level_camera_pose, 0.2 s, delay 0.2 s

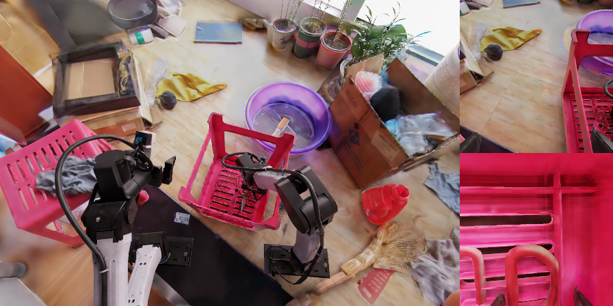R 131 953 302, 15 97 20, 96 -9 -28, 53. L -194 617 284, 23 54 81, 96 -1 -27, 91. Camera 1001, 2 90 43, 100 -2 0
R533738325515597520596491472053 L451654321523554581596499473091

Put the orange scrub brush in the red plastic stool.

R524712331510595530596498472052 L451654321523554581596499473092
